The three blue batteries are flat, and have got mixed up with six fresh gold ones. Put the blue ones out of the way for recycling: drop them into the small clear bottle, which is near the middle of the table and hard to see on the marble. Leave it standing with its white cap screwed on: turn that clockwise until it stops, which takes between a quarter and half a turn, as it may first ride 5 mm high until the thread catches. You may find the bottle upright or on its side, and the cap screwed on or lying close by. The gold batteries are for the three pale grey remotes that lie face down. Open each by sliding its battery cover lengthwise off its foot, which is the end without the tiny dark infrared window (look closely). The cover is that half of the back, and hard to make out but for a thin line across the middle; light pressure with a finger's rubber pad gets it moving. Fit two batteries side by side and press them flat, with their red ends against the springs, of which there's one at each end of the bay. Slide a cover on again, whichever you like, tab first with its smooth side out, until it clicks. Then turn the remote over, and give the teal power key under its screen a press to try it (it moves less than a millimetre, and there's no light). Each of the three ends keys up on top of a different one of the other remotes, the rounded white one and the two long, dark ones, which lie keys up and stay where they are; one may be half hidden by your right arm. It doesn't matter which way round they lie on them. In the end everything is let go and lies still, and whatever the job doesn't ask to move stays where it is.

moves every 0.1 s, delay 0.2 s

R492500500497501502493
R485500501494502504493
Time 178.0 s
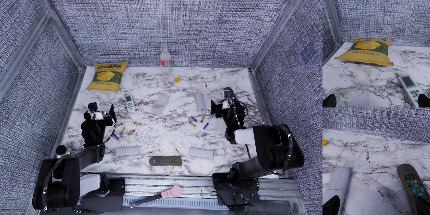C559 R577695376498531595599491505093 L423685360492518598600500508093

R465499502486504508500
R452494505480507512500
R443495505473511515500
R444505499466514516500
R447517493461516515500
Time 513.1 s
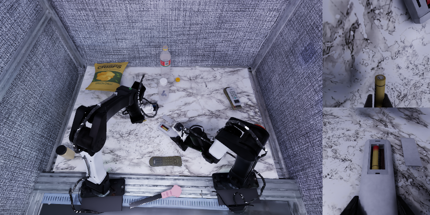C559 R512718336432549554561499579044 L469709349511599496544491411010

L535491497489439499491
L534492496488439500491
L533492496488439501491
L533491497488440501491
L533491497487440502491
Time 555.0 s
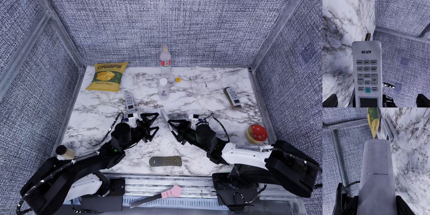C559 R506683334422524558509596472044 L493677337576519562503403526089

R495474502505500508490
R497483501504500505490 L500502500
R499493500 L500502500
L500502500
L500502500
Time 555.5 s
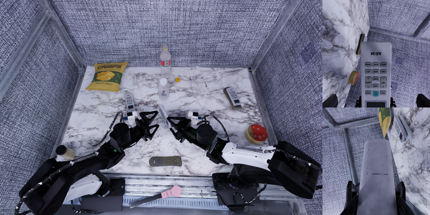C559 R504676335421515560501597477044 L493675337576516563501403523089

R500502500 L500502500
R500502500 L500503500
R500502500 L500503500
L500502500
L500502500
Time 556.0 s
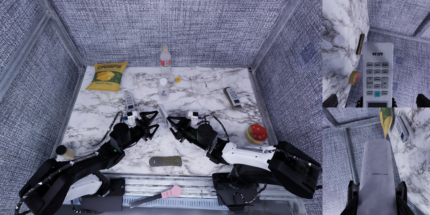C559 R504675335421515560501597477044 L493675337576515563501403522089

L500503499
L500503499
L500503499
L500503500
L500503500
L500502500
L500502500
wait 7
L503501503
L507501506
L510500509
L513495510
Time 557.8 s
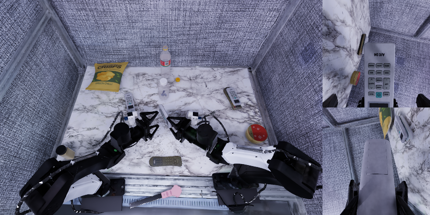C559 R504676335421515560502597477044 L493677338576518563503403524089

L513492511503500497500
L513490512504500497500
L512490512504499497500
L512489511504499497500
L508488507504499497500
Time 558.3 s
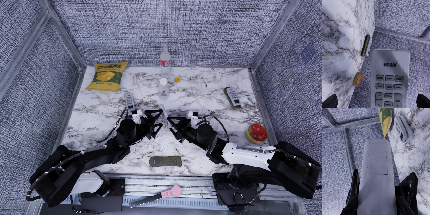C559 R504676335421515560502597477044 L498679341576521562505404526089

L505489504504499497500
L502490502504499497500
L502491502503500497500
L501492501503500497500
L501492501503500497500
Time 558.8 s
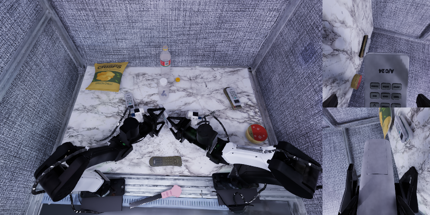C559 R504676335421515560502597477044 L500678343576519563504403525089

L501493501502500498500
L501496501
hold
hold
hold
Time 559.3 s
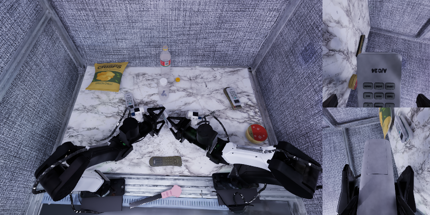C559 R504676335421515560502597477044 L500676343576516563502403523089

hold
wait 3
L500501499500500500460
L500501499500500500460
L500501499500500500460
L499501500500500500480
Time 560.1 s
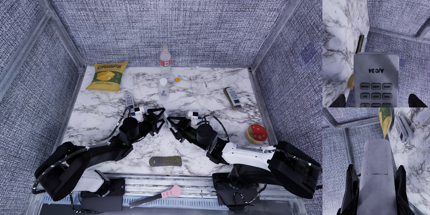C559 R504676335421515560502597477044 L500676343576516563502403522061

R501502499 L499500500500500500486
R501502499 L499500499500500500486
R501502500 L499500500500500500486
L499500500
R501502499
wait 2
R501502500499500500521
R501502500499500500521
R501502499499500500517
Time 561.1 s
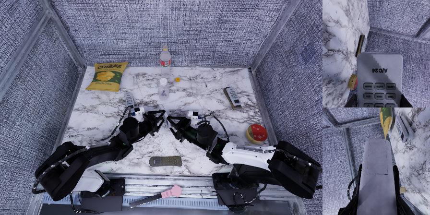C559 R504675335421515560501597477045 L500676343576516563502403523045

R500502499
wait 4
R508500495
R515499490
R533498484502499494500
R546500481504498487500
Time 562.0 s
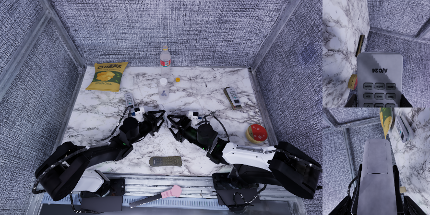C559 R506675333421514560500597477063 L500676343576516563502403523045

R549508492508496473500 L500502495502502505490
R546521503509494460500 L501504491504504511490
R540534510509491450500 L501508483508509522490
R537534507509488447500 L502512477512513531490
R538528503510485448500 L504516472514519538490
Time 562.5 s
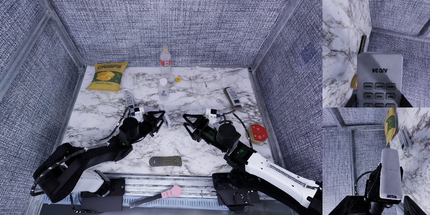C559 R523668333425519564516598489063 L500677342576519562507403521045

R538524502511484449500 L505518471516522541490
R540521503512484450529 L505519470516525542490
R542520504513484450529 L504521469516528542490
R543516506513485451514 L502521468516530541490
R545512509514485451500 L501521468516532540490
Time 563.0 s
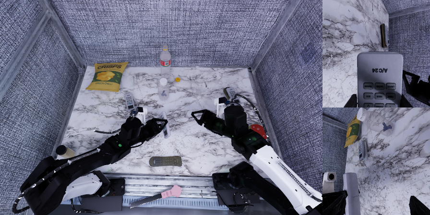C559 R539673339442552563569572504085 L501681332575541552549413497045

R546510511515487451500 L500519467516534538490
R547507512516488452500 L499518468516535536490
R539505510513490460500 L498517469516537534490
R532502509510492467500 L497518470515538534490
R521499507506495478500 L497520471514539533490
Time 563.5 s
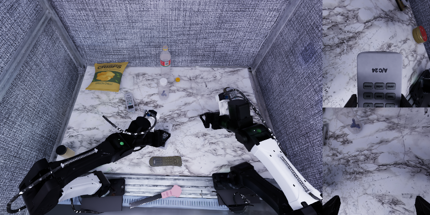C559 R554677343466568565594524524092 L502687320569564534572445458045

R513497505504497486500 L496521471513540533490
R508496503502499492500 L495521471512541531490
R506496502501500495500 L494519471511542530490
R505495502501501497500 L494519471510543528490
R505495502 L493518471508543527490
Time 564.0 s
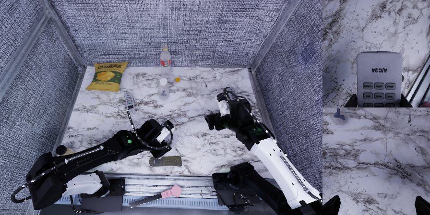C559 R559678344477570568595502530092 L503693309555582517555480419045

R504496501 L492523474506540524490
R502499500 L492527477505537521490
L491533484503526516490
L493535491501517510490
L494531496501509506490
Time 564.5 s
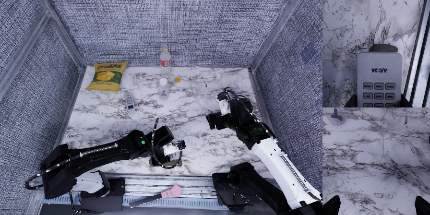C559 R561677345479570568596499530092 L502702299535594503510499400045

L495528497500505504490
L498522499500503503490
L500519500
L499515499
L498511498
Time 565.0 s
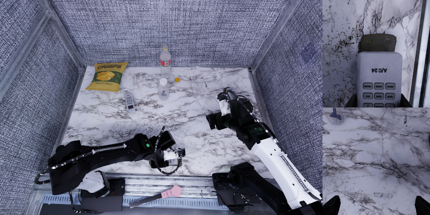C559 R561677345480570568596499529092 L501710298532595502504501400045

L497508497
L497507497499501503490
L496508497499501503490
L495508496498501503490
L495507496498501503490
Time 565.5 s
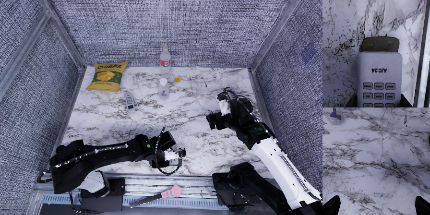C559 R561677345480570568596499529092 L501711299533594503504502400045

L496505497499501502490
L498502498
L498501498
L498502498
L498501498
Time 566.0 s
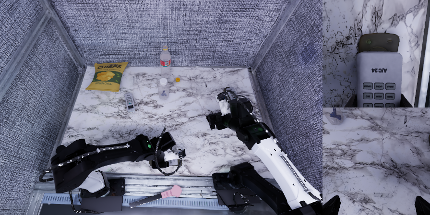C559 R561677345480570568596499529092 L500712298531595502503501400045

L498501498
L498501498
L498501498
L498501498
L498501499
L498501499
L498501499
L498501499
L498501499499500501522
L498501499499500501522
L499501499499500501517
L503497501
L505497502
L505497503
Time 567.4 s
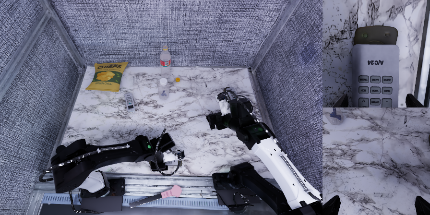C559 R561677345480570568596499529092 L499713297529596501503500400065

L505497503
L505497503
L504492502
L504488502
L497485501
L491484499
L486486498
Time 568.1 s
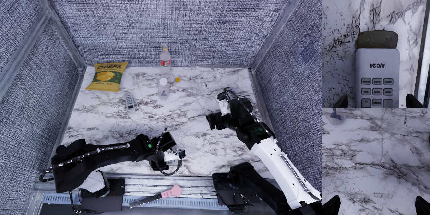C559 R561677345480570569596499529092 L500712298529596501503500400065

L485487498
L488493499
L490498499
L491502498
L492502498
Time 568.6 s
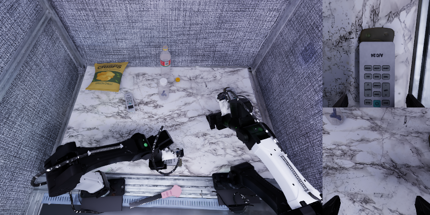C559 R561677345480570569596499529092 L498707298531595502502501400065

L492501498
L493501498
L495500499
L498499500
hold
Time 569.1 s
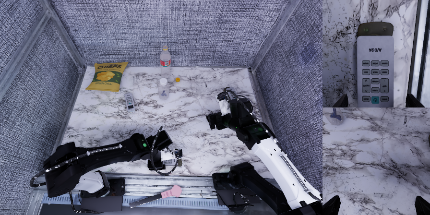C559 R561677345480570569596499529092 L496708297530595501502500400065

hold
hold
hold
L501499501500500499460
L502499502500500499460
L502499502501500499460
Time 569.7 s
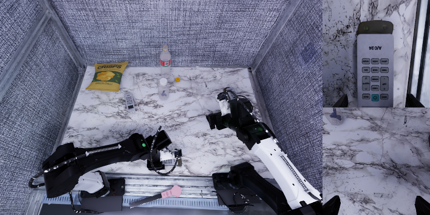C559 R561677345480570569596499529092 L496708297530595501502500400056

L502499502501500500474
L502499502501500500485
L502499502
L502501502
L502502502
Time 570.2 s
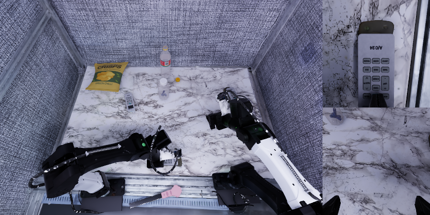C559 R561677345480570569596499529092 L496708298530595501502500400000

L502503502
L502504502
L502504502
L502504502
L502503502
L502503502
L502503501
L501503501
L500503500
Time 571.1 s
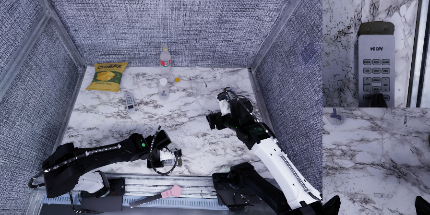C559 R561677345480570569596499529092 L496708298531595501502501400000

L499503501
L499502500
hold
hold
hold
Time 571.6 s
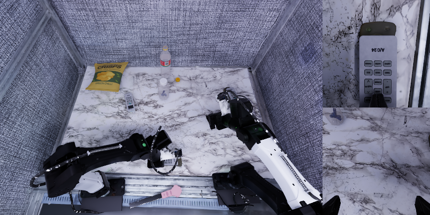C559 R561677345480570569596499529092 L496709298530595501502501400000

hold
L500501500
L501503500
L501504500
L501505500
L496506498499500502500
L491509495497500504500
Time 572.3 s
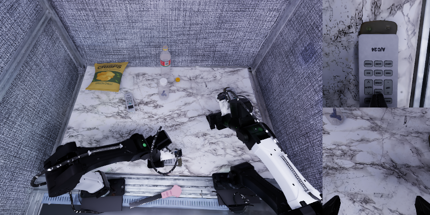C559 R561677345480570569596499529092 L496709298531595502502501400000

L484513492496500508500
L478517489495500511500
L472520486494500514500
L465524483492499517500
L460528481491499519500
L454532478490499522500
L450534476489499524500
L446537474488499526500
L446537474488499526500
L447535474489500525500
L448533474489500525500
L448534475489500525500
L447535475489499525500
L448534475489499525500
L448533475489500525500
L448534475489499525500
L448534475489499525500
L453530477490500522500
L459526480491500520500
L467521484493500516500
L473518486494500513500
L481513490495500509500
L488508493497500506500
L495501496498500502500
L502495499499500499500
L500481499
L499467499
L491463513499491500500
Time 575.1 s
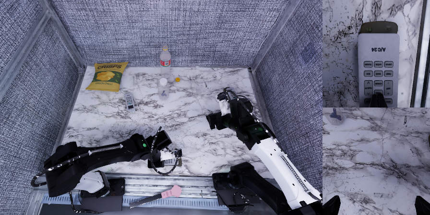C559 R561677345480570569596499529092 L496710298530595502502501400000

L482464527500481500500
L468473544499468501500
L461481553498461502500
L458483559498457501500
L460483560499455501500
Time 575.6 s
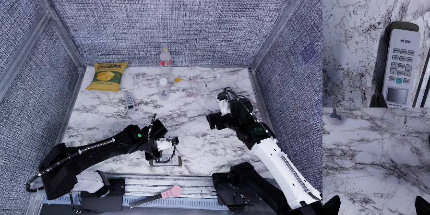C559 R561677345480570569596499529092 L491701308529596507522501403000

L461485561499455501540
L461488561499454501540
L460489561499454500540
L459488561500453500527
L459487562501453500519
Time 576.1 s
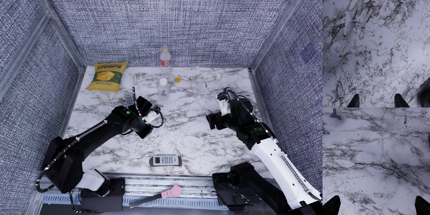C559 R561677345480570569596499529092 L475697337518596521576500436047

L459487562501453500506
L458487561501452500500
L457487560501452500500
L460493552501456500500
L463499545501460500500
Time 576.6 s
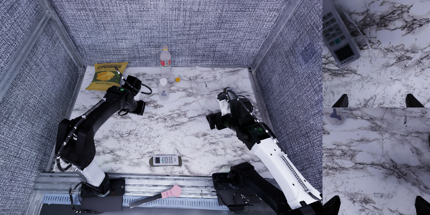C559 R561677345480570569596499529092 L461694365503596529599500489065

L472512529500471501500
L480521520500480501500
L487526512500488501500
L492527512501493501500
L493525509501495501500
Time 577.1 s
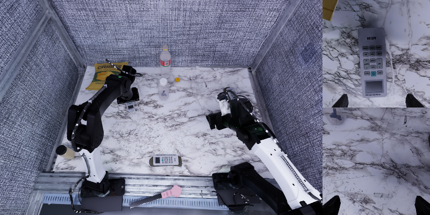C559 R561677345480570569596499529092 L453700378493596528597501522065

L494522506501496501500
L495513505502497501500
L495505505502497501500
L495501505502497501500
L495501504501497501500
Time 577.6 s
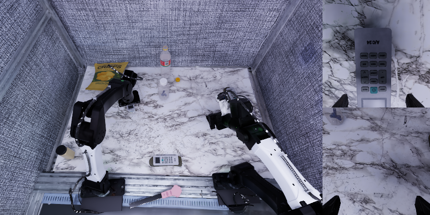C559 R561677345480570569596499529092 L452707380493596528597500524065

L494501502501497501500
L494501502
L495501501
L496502500
L498502500
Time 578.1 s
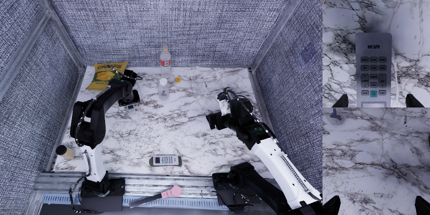C559 R561677345480570569596499529092 L452707381492595529597500526065

L500501499
hold
hold
hold
L500502499500500500460
L499503500500500500460
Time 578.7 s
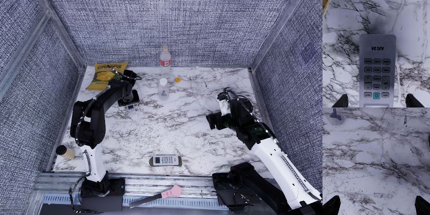C559 R561677345480570569596499529092 L451707381491595529596501527065

L499502500500500500460
L500500501501500500474
L500500501501500500485
hold
L500500502
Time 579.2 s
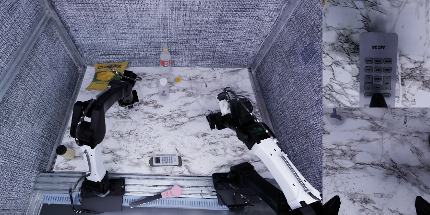C559 R561677345480570569596499529092 L451708380491595529596501527000

L500501502
L500502501
L500504500
L500503500
L500502500
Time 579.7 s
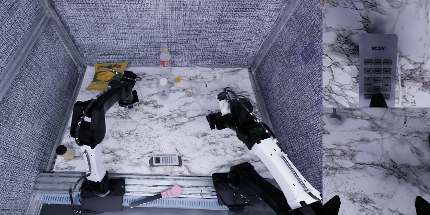C559 R561677345480570569596499529092 L451709381491595530596501527000

hold
hold
L500503500
L500504500
L500506500
L500506500
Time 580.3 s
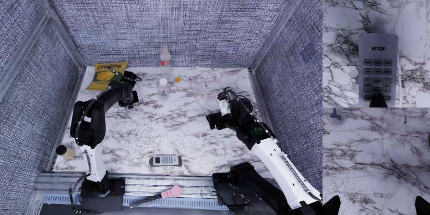C559 R561677345480570569596499529092 L451709381491595530596501527000

L499508497497501500500
L499511492495501500500
L499516487493501500500
L498521481490501501500
L497526476487501501500
L497532470484501501500
L497537464481501501500
L496542459478501501500
L496546455476501501500
L495552449473501501500
L495555446471501502500
L494558442469501502500
L494558442469501502500
L494558442470501502500
L494558442470501502500
L494557443470501502500
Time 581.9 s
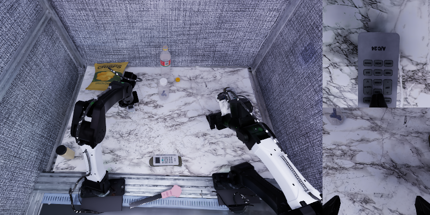C559 R561677345480570569596499529092 L451710381491595530596501527000

L494556443470501502500
L494556443470501502500
L494557443470501502500
L494557443470501502500
L495552448473501502500
L495547453475501502500
L496540460479501501500
L496535466482501501500
L497529472485501501500
L497522479489501501500
L498516485492501501500
L499509492496501500500
L499502496498500500500
L500494501500500500500
L500480500
L499466499
L494458484
L488454468
L481453448499501500500
L478454438
L478458435
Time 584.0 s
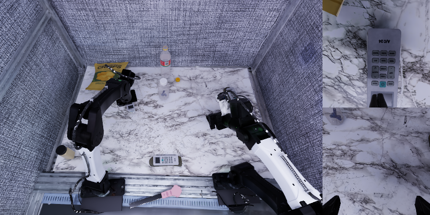C559 R561677345480570569596499529092 L449702376490595528596501528000

L479464434498502500500
L485471447497503499540
L490478459497503499540
L496488474497504499540
L501494482497504499540
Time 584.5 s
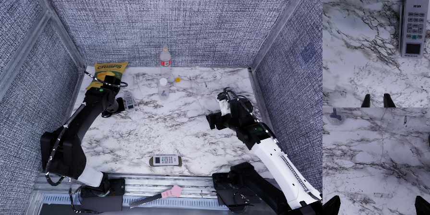C559 R561677345480570569596499529092 L438687354489595529595502530039

L503495489498504498540
L503494492499503498527
L503494493500503498511
L503494493500503498500
L503494494
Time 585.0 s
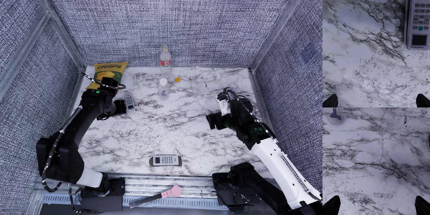C559 R561677345480570569596499529092 L437687351489596526596503529092

L502495496
L501498498
hold
hold
hold
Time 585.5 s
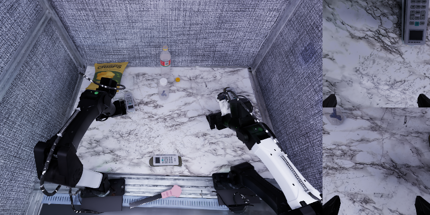C559 R561677345480570569596499529092 L438686349491596527596502527092

hold
hold
hold
hold
hold
